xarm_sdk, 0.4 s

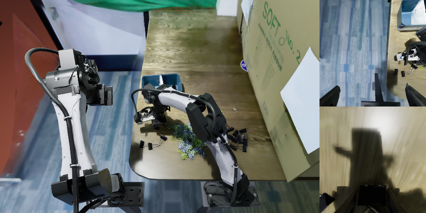R 332 77 14, -4 13 -99, 98 22 -1, 42. L 267 280 321, 48 3 -88, 3 -100 -2, 92. Camera -149 42 866, 57 2 -82, 0 -100 -2
right.set_servo_cartesian([332.0, 76.7, 14.4, -179.2, -7.9, 102.4])
right.set_gripper_position(387)
left.set_servo_cartesian([266.9, 280.2, 320.9, -179.0, -28.5, 1.3])
left.set_gripper_position(850)

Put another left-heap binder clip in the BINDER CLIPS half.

right.set_servo_cartesian([347.6, 82.7, 82.7, -187.9, -11.7, 103.6])
right.set_gripper_position(146)
left.set_servo_cartesian([266.9, 280.1, 320.9, -179.0, -28.6, 1.3])
